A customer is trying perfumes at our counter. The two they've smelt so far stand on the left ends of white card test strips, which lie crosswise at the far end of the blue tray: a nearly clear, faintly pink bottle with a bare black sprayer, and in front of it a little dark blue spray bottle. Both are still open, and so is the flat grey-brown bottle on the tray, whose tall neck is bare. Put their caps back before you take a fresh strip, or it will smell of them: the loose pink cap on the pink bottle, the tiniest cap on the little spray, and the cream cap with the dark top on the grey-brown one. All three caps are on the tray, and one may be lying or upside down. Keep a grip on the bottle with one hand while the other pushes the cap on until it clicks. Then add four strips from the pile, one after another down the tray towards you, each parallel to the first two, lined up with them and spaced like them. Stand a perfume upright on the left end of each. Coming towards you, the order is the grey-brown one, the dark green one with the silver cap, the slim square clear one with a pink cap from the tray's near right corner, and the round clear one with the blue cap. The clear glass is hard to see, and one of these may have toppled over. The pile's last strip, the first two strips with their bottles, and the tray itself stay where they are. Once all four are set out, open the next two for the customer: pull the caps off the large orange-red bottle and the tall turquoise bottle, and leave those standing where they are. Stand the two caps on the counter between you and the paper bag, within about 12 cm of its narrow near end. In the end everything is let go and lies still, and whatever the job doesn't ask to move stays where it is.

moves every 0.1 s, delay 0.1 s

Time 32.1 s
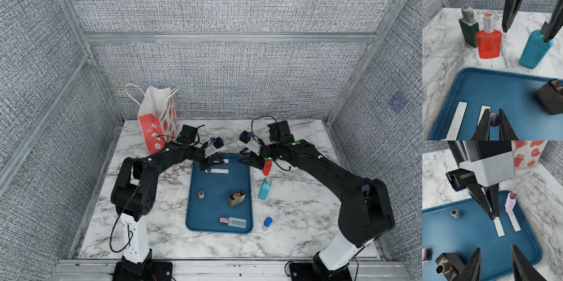C551 R527682372424560526531499595034 L512694377584553510511500401012

R468505512505484509500 L473471509502499497490
R462509516505482509500 L469472511502498497490
R461515515504482510500 L474480509502498498490
R461516512503481511500 L481489507502499498490
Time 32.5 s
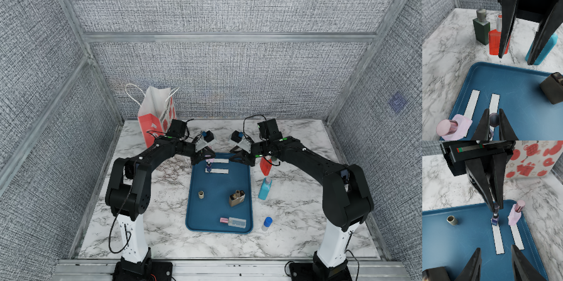C551 R519686376419556518521498598034 L504690381584553513515500401012

R464511510503482512500 L490495502501501498490
R464512510503483516500 L495494501
R466513509503483520500 L498494499
R475508505502487517500 L499493499
